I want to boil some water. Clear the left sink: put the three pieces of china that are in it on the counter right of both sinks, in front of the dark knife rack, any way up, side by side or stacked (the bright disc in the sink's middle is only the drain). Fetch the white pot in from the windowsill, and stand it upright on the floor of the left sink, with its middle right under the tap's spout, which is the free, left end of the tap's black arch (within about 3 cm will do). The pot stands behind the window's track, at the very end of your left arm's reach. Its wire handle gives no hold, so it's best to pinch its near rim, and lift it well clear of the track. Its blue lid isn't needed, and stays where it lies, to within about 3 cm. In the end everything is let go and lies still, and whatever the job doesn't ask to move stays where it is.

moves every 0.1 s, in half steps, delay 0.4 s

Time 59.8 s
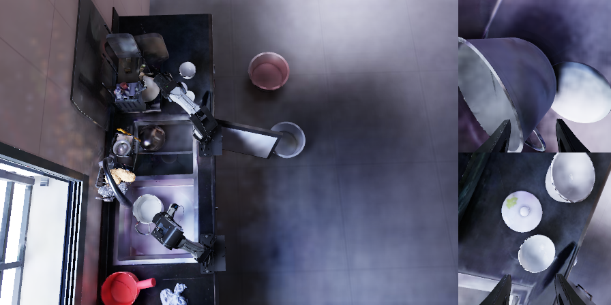C577 R431916429509590543585471543046 L401977262450581531568559456049

L531398486
L525378490504498506500
L529378488504498506500
L531384486504498506500
L531392486506498506500
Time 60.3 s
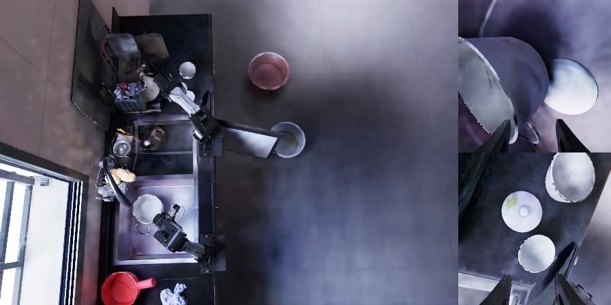C577 R431916429509590543585471543046 L404973260454584529570555455049

L527396488505498508500
L512426499505498508500
L497452508505498510500
L498480506504498506500
L504490502
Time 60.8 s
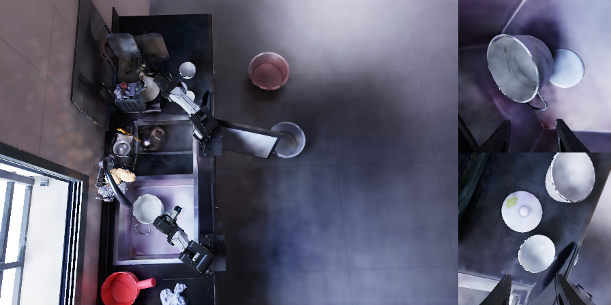C577 R431916429509590543585471543046 L411951255454584529571554455049

L504490502
L504490502
L504490502
L504490502
L502492500
L504498498
L504502498
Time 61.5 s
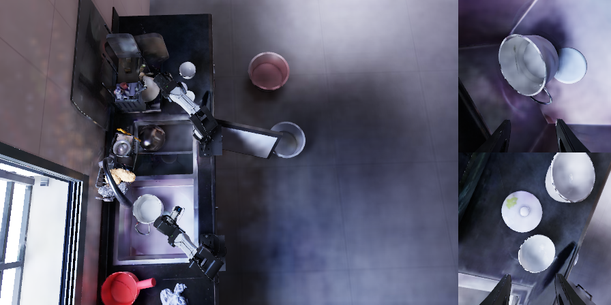C577 R431916429509590543585471543046 L411945256452582530569557456049

L504502498
L504502496
L504502496
L504502498
L504502498
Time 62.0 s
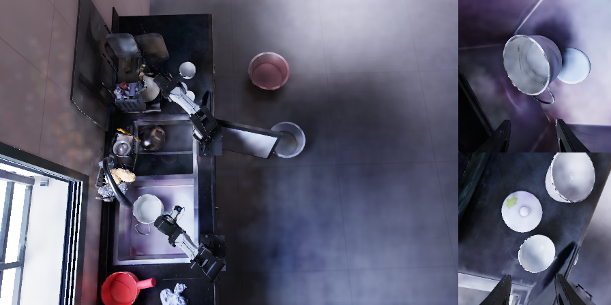C577 R431916429509590543585471543046 L411943256450581531568559457049

L504504498
L504504498
L504504498
L504504498
L504504498
L504504498
L504504496
L504502496
L504502496
L502504498
L502504498
L502504498
L502504498
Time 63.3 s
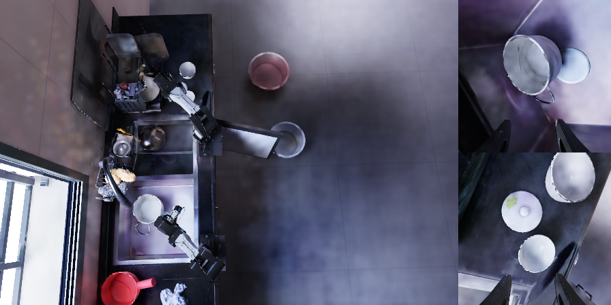C577 R431916429509590543585471543046 L411943256450581531568559457049

done
